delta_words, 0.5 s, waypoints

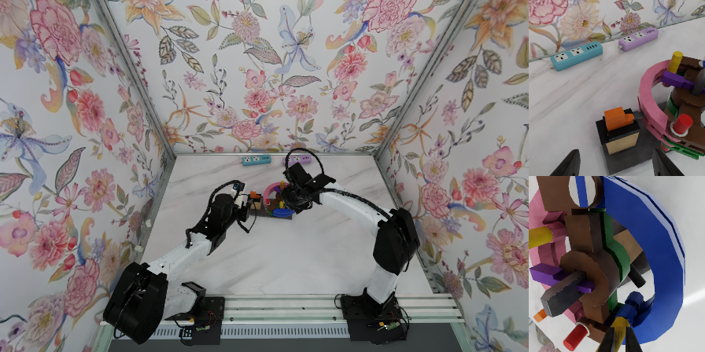R 94 751 475, -28 90 33, 56 44 -70, 8. L -73 725 475, 39 41 83, 91 0 -42, 52. Camera 892, 0 77 63, 100 0 0

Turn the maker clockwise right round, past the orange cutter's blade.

R left 22 near 4 tipaway 1 cw 1 open 1 L left 1 down 1 tipaway 0 open 1
